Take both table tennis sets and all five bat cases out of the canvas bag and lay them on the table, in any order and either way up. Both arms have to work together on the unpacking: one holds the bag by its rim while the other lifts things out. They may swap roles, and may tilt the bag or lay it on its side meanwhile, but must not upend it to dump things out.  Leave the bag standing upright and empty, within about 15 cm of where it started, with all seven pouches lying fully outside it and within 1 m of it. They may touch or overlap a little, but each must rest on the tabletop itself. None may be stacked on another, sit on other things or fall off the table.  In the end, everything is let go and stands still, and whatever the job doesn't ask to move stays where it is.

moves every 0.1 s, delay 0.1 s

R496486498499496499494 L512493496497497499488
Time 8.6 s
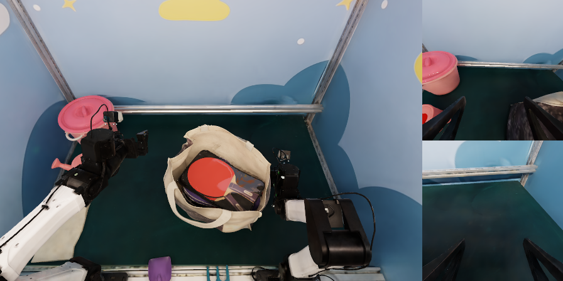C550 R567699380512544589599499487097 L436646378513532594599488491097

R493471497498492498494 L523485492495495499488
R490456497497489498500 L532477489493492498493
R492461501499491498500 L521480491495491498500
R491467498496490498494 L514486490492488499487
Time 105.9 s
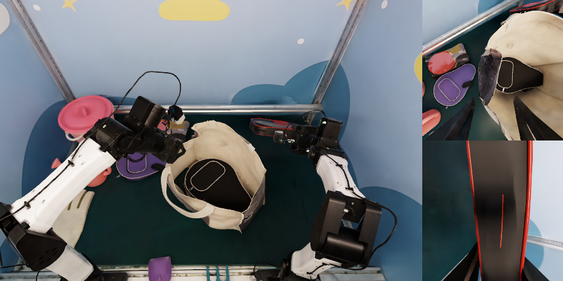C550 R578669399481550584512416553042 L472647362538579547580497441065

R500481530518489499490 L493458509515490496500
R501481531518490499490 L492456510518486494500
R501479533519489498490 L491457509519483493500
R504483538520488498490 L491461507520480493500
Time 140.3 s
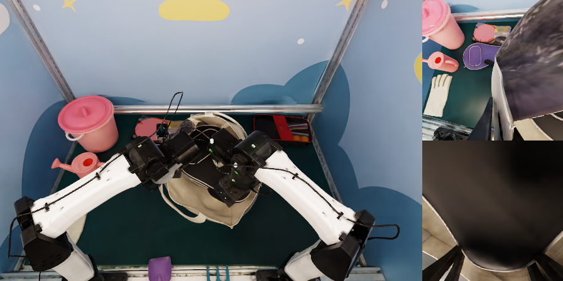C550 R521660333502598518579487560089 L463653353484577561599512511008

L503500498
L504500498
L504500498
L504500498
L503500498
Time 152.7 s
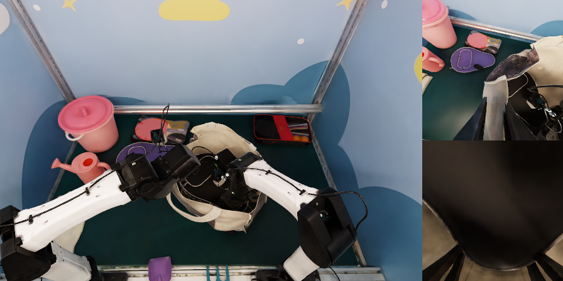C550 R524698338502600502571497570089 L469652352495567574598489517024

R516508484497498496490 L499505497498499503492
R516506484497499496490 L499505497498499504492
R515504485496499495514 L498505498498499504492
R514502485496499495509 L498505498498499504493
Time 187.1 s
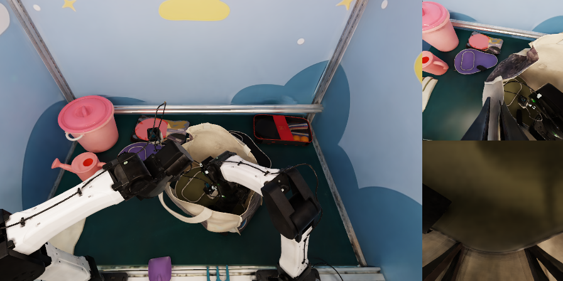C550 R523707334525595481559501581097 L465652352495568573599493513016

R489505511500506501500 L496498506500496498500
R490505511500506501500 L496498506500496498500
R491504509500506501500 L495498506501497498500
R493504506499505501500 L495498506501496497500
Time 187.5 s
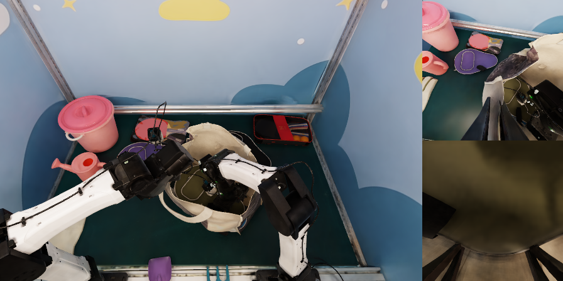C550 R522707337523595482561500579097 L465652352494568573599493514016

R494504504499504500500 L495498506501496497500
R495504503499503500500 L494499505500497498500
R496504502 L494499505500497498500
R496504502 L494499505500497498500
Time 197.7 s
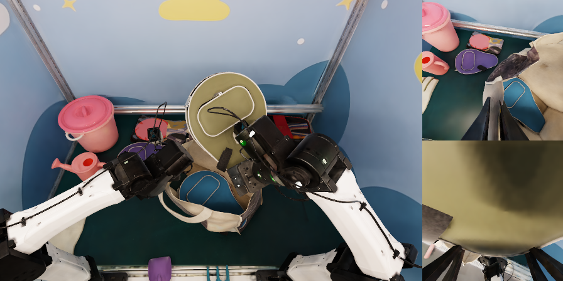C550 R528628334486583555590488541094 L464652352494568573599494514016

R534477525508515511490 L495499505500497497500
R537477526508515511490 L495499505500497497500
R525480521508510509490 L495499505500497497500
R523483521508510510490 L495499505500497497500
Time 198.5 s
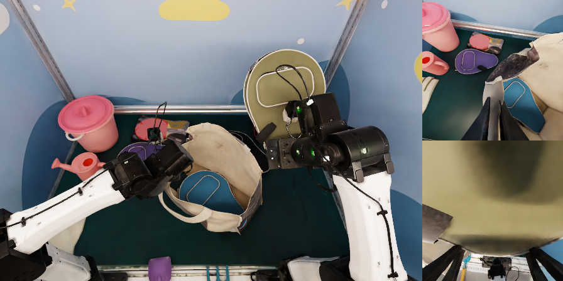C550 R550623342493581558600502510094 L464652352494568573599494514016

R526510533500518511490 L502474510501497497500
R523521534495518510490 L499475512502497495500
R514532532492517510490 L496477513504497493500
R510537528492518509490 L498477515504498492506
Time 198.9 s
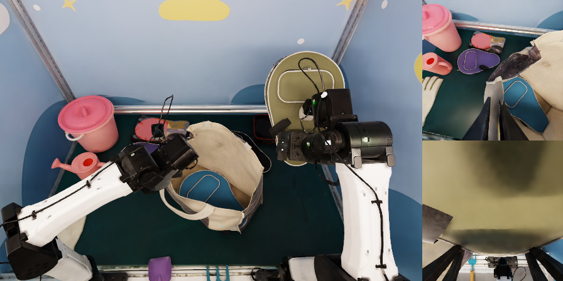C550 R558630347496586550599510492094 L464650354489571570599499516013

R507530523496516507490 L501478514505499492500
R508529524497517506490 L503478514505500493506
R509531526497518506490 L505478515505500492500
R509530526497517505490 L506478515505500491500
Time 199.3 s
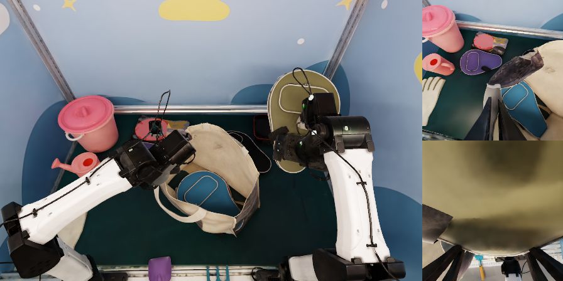C550 R558641348496592538597513478094 L463650356487571569599501516012

R509535526496517506490 L507485513506500490500
R510536526495518506490 L507492510506499490500
R510533523496517505490 L508495509506499489500
R509536524495517505490 L509500508506499489500
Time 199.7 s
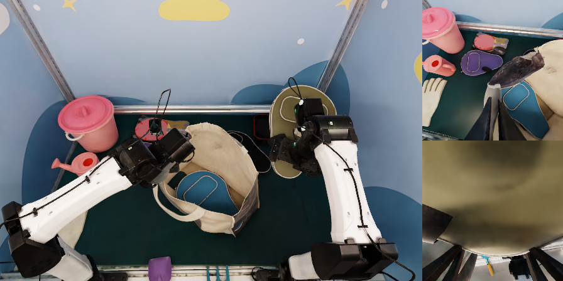C550 R558653351496597526592514464094 L462650356487571570599502516012

R509539523495518505490 L511505508506499489500
R509536522496517505490 L511507505504499490500
R510539522494517505490 L512508504501500490500
R510541522494518505490 L513507504499501491500
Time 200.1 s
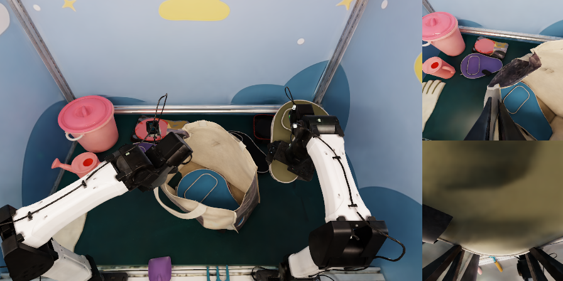C550 R559664353494599515586513451094 L461650358487566574598500517012

R510538520495516504490 L513507504498501491500
R510542519493517504490 L512507503498501491500
R510543519493518505490 L512507503498501491500
R510540518494516504490 L512507503498501491500
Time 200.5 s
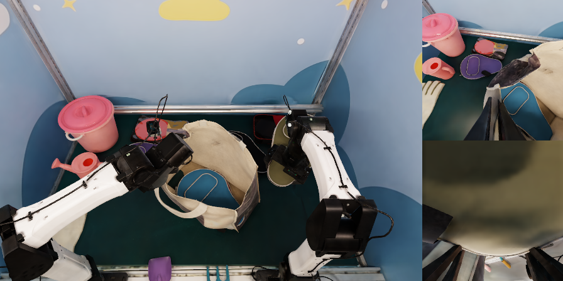C550 R559676356490599504578510438094 L461650358487565575598499517012

R510543516492517504490 L512507503497501491500
R509544516492517505490 L512507503497501491500
R509541515492516504490 L512508503497501491500
R510545513491517504490 L512507503498501491500
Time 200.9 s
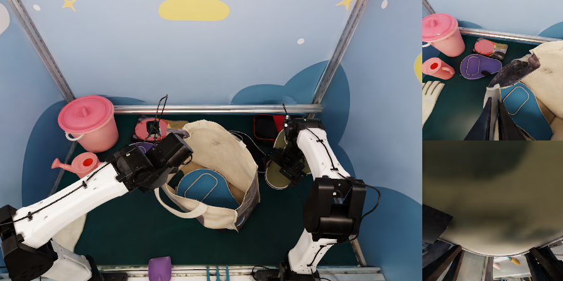C550 R560688359485599493569506428094 L461650358487565575598499517012

R509546512490518505490 L512507503498501492500
R509540510492516504490 L512507503498501492500
R509541508494512503490 L512507503497501491500
R508539507497509502490 L512508502497501491500
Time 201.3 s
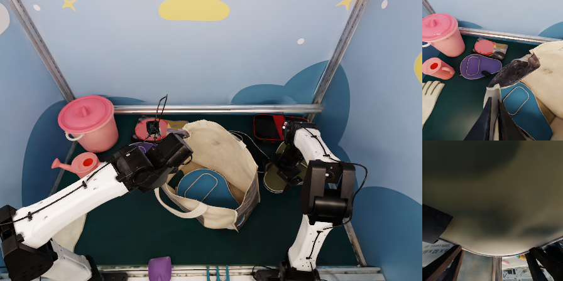C550 R561699361480597484560500420094 L461650358487565575598499517012

R508531505499506501490 L512507502497501491500
R508531504500505501490 L512507503497501491500
R509529504500504501490 L512507503497501491500
R508530503500504501490 L512507503497501492500
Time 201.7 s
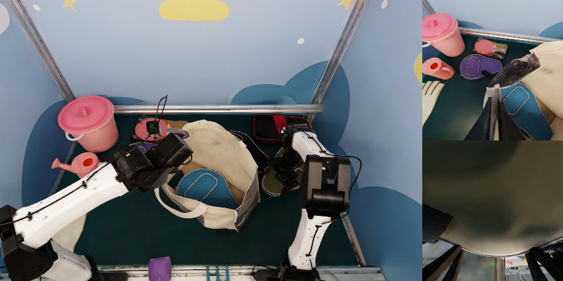C550 R561706362477596483558499418094 L461650358487565575598499517012

R509525503500504500490 L512507503498501492500
R508522502500503500490 L511507503498501492500
R509519502501503500490 L512507503497501492500
R509520501500503500490 L512507503497501491500
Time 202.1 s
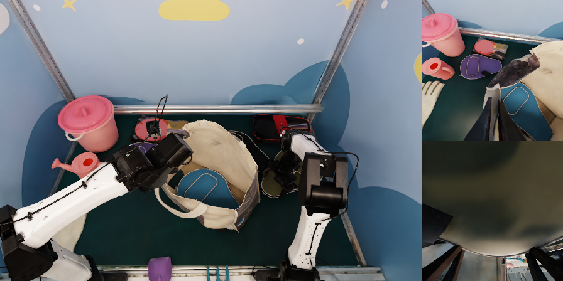C550 R561710363476596483557500418094 L461650358487565575598499517012

R509522499499503500490 L512508502497501491500
R508521500 L512507502497501491500
R508521499 L512507503497501492500
R508519499 L512507503497501492500
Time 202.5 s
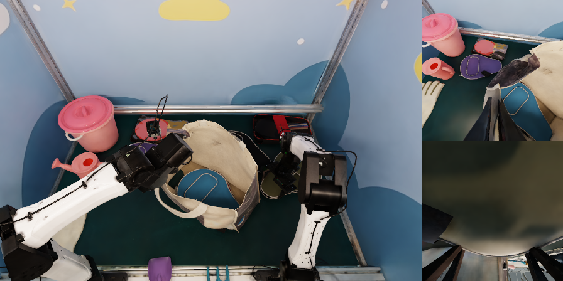C550 R561713363475595482557499418094 L461650358487565575598499517012

R508516499 L512507503497501492500
R508514499 L512507503497501492500
R508512499 L512507503497501491500
R508511498 L512507503497501491500
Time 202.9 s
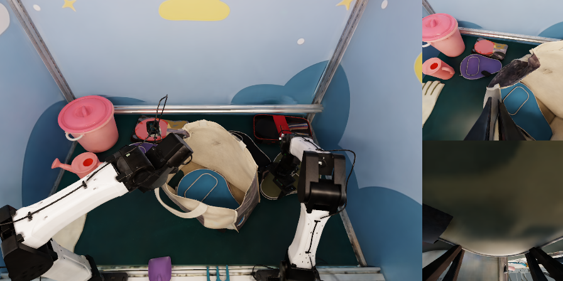C550 R561715363475595483557500418094 L461650358487565575598499517012

R508511498 L512507503497501492500
R508511498 L511507503498501492500
R508511498 L511507503498501492500
R508511498 L512507503497501492500
R508511498 L512508502497501491500
R507510498 L512507502497501491500
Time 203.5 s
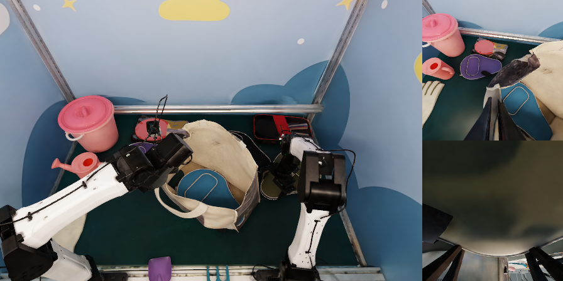C550 R562716363475595483556500417094 L461650358488565575598499517012

R505506499 L512507502497501492500
R502502500 L512507503497501492500
L512507503497501492500
L512507502497501491500
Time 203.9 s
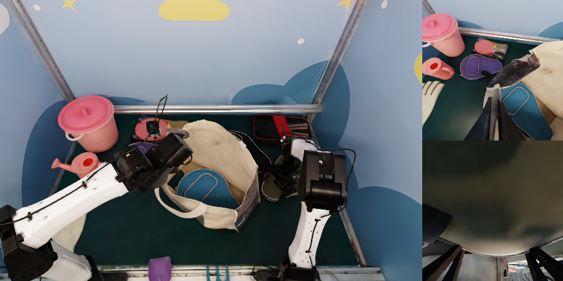C550 R562717363475595483555499417094 L461650358488565575598499517012

L512507502497501492500
L512507503497501492500
R501500500500500500514 L512507503497501492500
L512507502497501491500
L512507502497501491500
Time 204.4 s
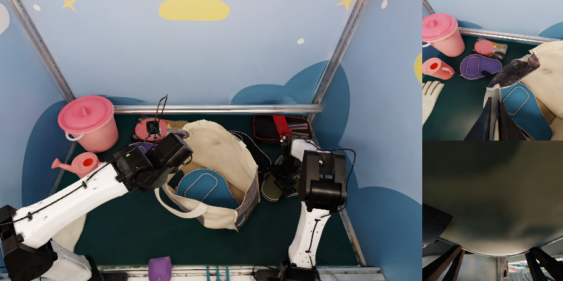C550 R562718362475595482555499417096 L461650358488565575598499517012

L512507502497501492500
L512507503497501492500
L512507503497501492500
R494497496 L512507502497501491500
R487495492 L512507502497501491500
R485473491 L512507503497501492500
R486450490 L511507503497501492500
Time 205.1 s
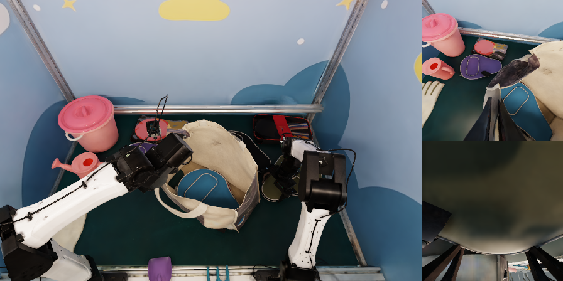C550 R561718361474595482555499416097 L461650358488565575598499517012

R488434496506495498500 L512507503497501492500
R490428501512489497500 L512507503497501492500
R490432500515484496500 L512507503497501492500
R491438498515481495500 L512507503497501492500
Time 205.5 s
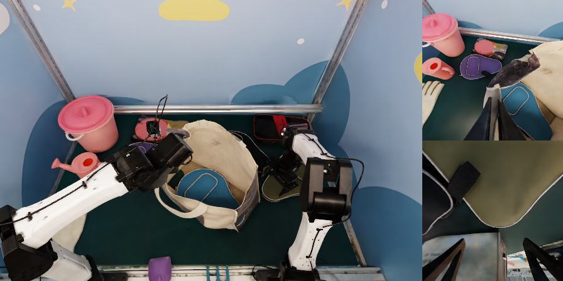C550 R558699362476597490560507420097 L461650358488565575598499517012

R492442498516479495500 L512507503497501492500
R493442500517478494500 L512507503497501492500
R494441501518478494500 L512507502497501492500
R493440502519478494500 L512507502497501492500
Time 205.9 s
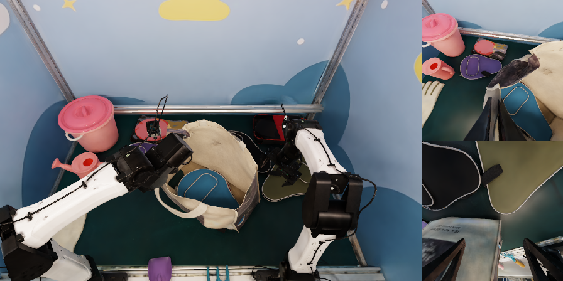C550 R557683363481598502574516435097 L461650358488565575598499517012

R493440502519478494500 L512507502497501491500
R493440502519478493500 L512507502497501491500
R493440502519477493500 L512507502497501492500
R493440502520477493500 L512507503497501492500
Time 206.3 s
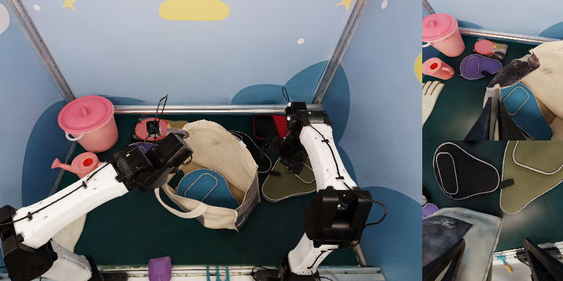C550 R555667365483597517586523454097 L461650358488565575598499517012

R493440501520477494500 L512507503497501492500
R492439500520478494500 L512507502497501491500
R489441499521477494500 L512507502497501491500
R485444496521477494500 L512507502497501492500
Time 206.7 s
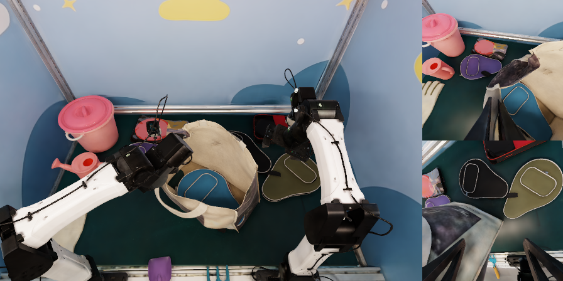C550 R554651367483594530594525476097 L461650358488565575598499517012

R478450491521477494500 L511507503497501492500
R474453488521477495500 L512507503497501492500
R467459483519476495500 L512507502497501492500
R464463481517476494500 L512507502497501492500
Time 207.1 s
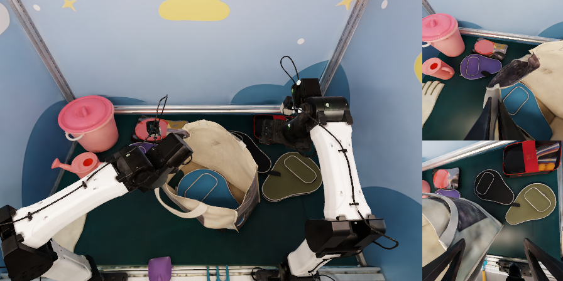C550 R548640364480589541598522501097 L461650358488565575598499517012

R471472485513482496500 L512507502497501491500
R471478483512483496500 L512507502497501491500
R470482481512484496500 L512507502497501492500
R468483479511484496500 L512507503497501492500
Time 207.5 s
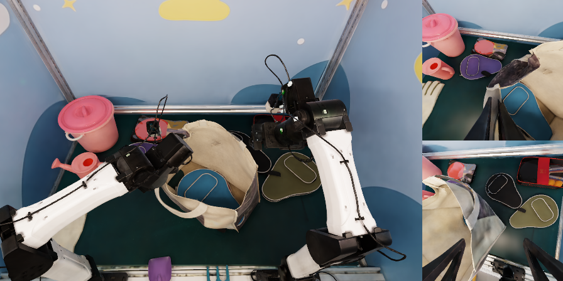C550 R538635358475587543596517521097 L461650358488565575598499517012

R465485478512484496500 L512507503497501492500
R466488480512486496500 L512507502497501492500
R463492479512485496500 L512507502497501491500
R474490488511490498500 L512508502497501491500
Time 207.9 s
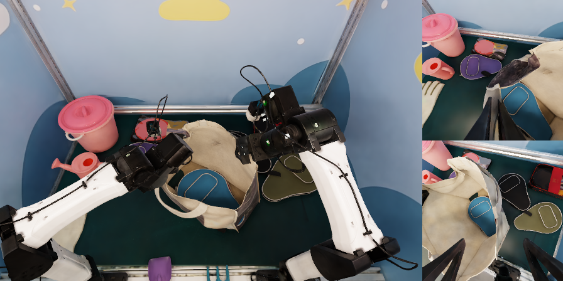C550 R526635348471586542591511541097 L461650358488565575598499517012

R475489489511491499500 L512507502497501492500
R472489488512491499500 L512507502497501492500
R465491482512488499500 L512507503497501492500
R468500484507488497500 L512507502497501491500
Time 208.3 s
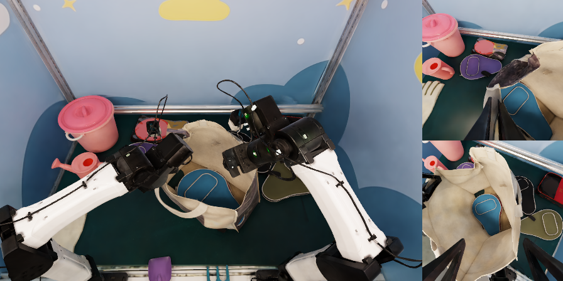C550 R517635342469585541584505554097 L462650358488565575598499517012

R476509490502489495500 L512508502497501491500
R487523499496491492500 L512507502497501492500
R492536503490491489500 L512507503497501492500
R495530503491493491500 L512507503497501492500
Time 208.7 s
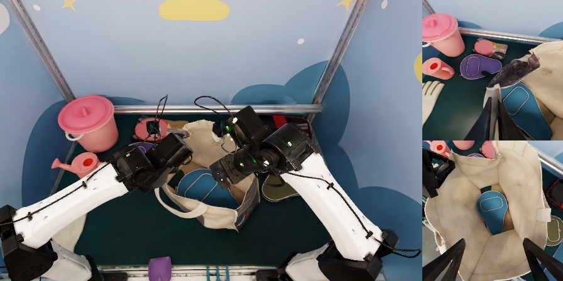C550 R512642340472590535578500562097 L462650358488565575598499517012

R496530501490492491500 L512507502497501491500
R499531500489491491500 L512507502497501492500
R499525499491492493500 L512507502497501492500
R500532500490493493500 L512507503497501492500
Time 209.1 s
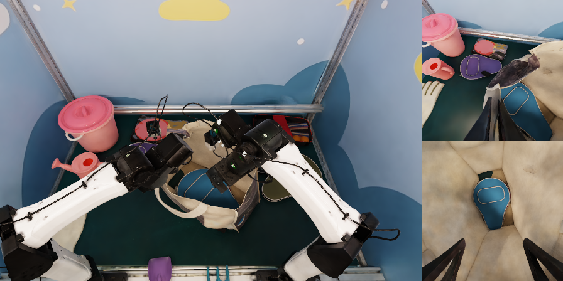C550 R512652341482596522574499567097 L462650358488565575598499517012

R501534500490493493500 L512507502497501492500
R501532500490494494500 L512507502497501491500
R501536502491495494500 L512507502497501491500
R502538502492497494500 L512507502497501491500
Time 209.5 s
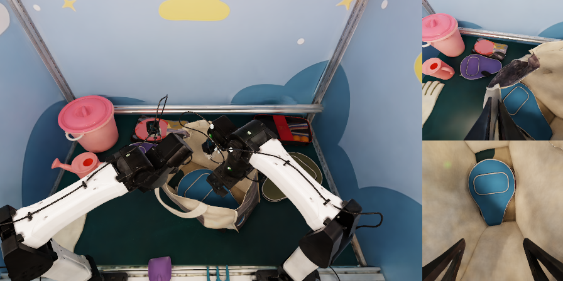C550 R513663340490599510571500571097 L462650358488565575598499517012

R503539502493498494500 L512507503497501492500
R500528504496498497500 L512507503497501492500
R499523506498498498500 L511507502497501492500
R499519506499499499500 L512507502497501492500
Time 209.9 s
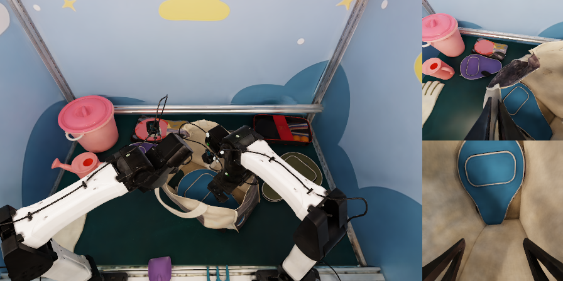C550 R515674340497600502570501571097 L462650358488565575598499517012

R500520505498499498500 L512507502497501492500
R499519505498499498500 L512507502497501492500
R499516504499499498500 L512507502497501492500
R499513504 L512507502497501491500
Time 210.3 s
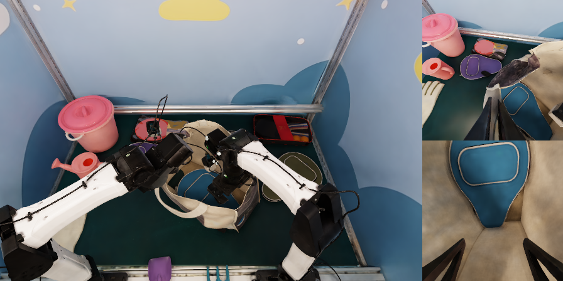C550 R516680341500600498570502572097 L462650358488565575598499517012

R499511503500499499500 L512508502497501491500
R500510503499499499500 L512508502497501491500
R500510504 L512507502497501492500
R501511503499500498500 L512507502497501492500
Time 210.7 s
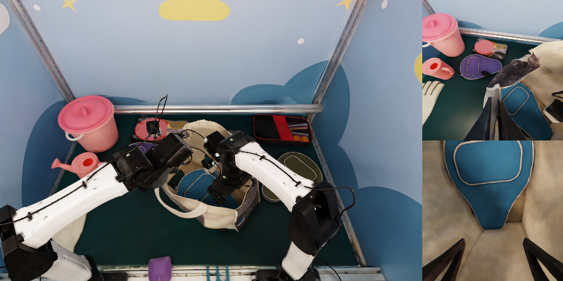C550 R516683341501600496570502572097 L462650358488565575598499517012

R500508502 L512507502497501492500
R499505502 L512507502497501492500
R499503501 L512507502497501491500
R500502501 L512507502497501491500
